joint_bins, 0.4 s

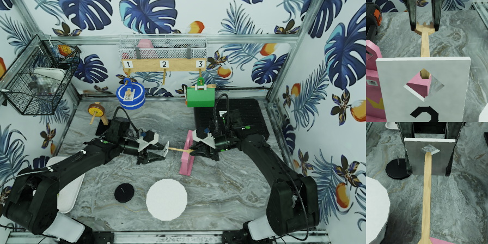R joints 12 85 67 -47 -60 -66, 278 -98 219, 0 90 -44, 100 1 3, 20. L joints -17 89 56 -10 60 40, 281 23 198, -1 -94 -35, -100 2 -1, 42. Camera -127 -58 898, 63 0 -78, -1 -100 0

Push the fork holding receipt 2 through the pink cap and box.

136 127 128 142 133 146 25 128 128 128 128 128 128 83
